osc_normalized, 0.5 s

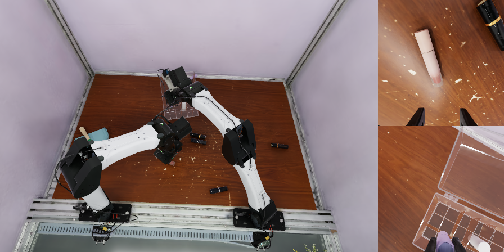R 492 78 147, 51 43 -75, 61 -79 -4, 15. L 221 59 87, 9 -5 -100, 79 -60 10, 37. Camera -107 -17 898, 51 0 -86, 4 -100 2

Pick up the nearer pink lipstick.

[-0.001, 0.003, 0.004, 0.000, 0.000, 0.000, 0.75, -0.006, 0.003, -0.058, 0.000, 0.031, 0.033, 0.18]
